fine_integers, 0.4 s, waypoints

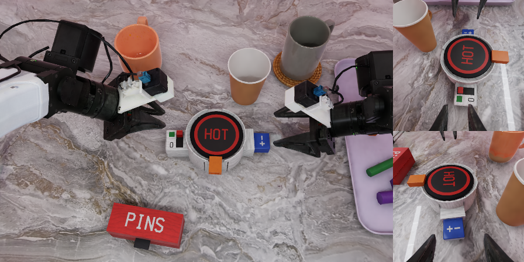R 328 -139 67, 9 87 -48, 99 -11 0, 59. L 329 89 107, 9 -74 -67, -100 -8 -5, 24. Camera -5 1 723, 45 2 -89, 1 -100 -2
32789,-13928,6721,-16646,-14890,-9887,5866,32921,8934,10661,17973,-17027,8516,2382

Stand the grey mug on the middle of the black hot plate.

34431,-16025,8725,-19527,-12789,-9860,6014,30736,13981,11799,20453,-14651,9150,2994
